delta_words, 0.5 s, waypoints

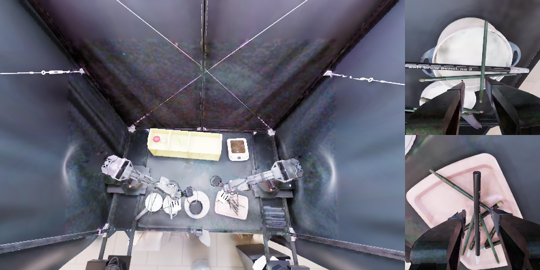R 171 1179 115, -6 99 -12, 62 13 78, 24. L -169 1131 75, -14 98 -15, 31 -10 -94, 21. Camera 1248, 2 90 44, 100 -2 0

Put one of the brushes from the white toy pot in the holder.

R down 1 away 1 tipaway 0 open 1 L right 13 down 11 near 8 tipnear 3 cw 3 tipleft 2 close 1
